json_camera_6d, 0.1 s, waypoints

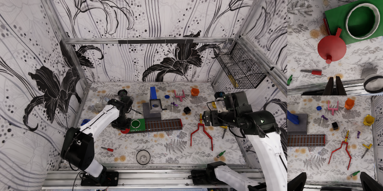R 338 104 661, -2 10 99, 100 -5 3, 91. L -122 203 833, 1 63 78, 98 13 -12, 5. Camera 897, -1 -64 -77
{"right": {"position": [0.338, 0.104, 0.661], "rotation": [-0.055, -0.993, 0.102, 0.998, -0.052, 0.027], "gripper": 0.091}, "left": {"position": [-0.122, 0.203, 0.833], "rotation": [0.178, -0.766, 0.617, 0.984, 0.132, -0.120], "gripper": 0.005}}

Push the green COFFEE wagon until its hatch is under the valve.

{"right": {"position": [0.338, 0.105, 0.661], "rotation": [-0.053, -0.995, 0.089, 0.999, -0.051, 0.020], "gripper": 0.091}, "left": {"position": [-0.121, 0.195, 0.833], "rotation": [0.303, -0.745, 0.594, 0.952, 0.219, -0.212], "gripper": 0.006}}
